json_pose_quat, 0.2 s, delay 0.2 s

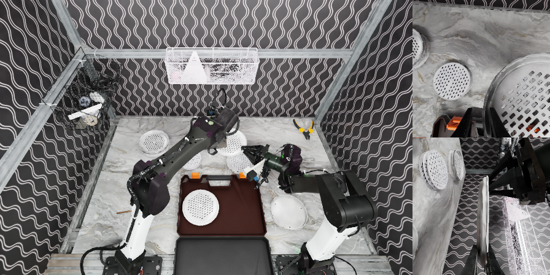R 394 -109 176, 52 85 -4, 1 4 100, 11. L 424 29 191, 55 6 -83, 10 -100 -1, 24. Camera -123 48 879, 64 0 -77, 0 -100 0
{"right": {"position": [0.394, -0.109, 0.176], "rotation": [0.192, 0.190, 0.696, 0.665], "gripper": 0.011}, "left": {"position": [0.424, 0.029, 0.191], "rotation": [0.017, -0.956, -0.045, -0.289], "gripper": 0.024}}

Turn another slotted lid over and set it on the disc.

{"right": {"position": [0.392, -0.108, 0.178], "rotation": [0.187, 0.182, 0.695, 0.670], "gripper": 0.000}, "left": {"position": [0.410, 0.029, 0.210], "rotation": [0.010, -0.957, -0.037, -0.288]}}
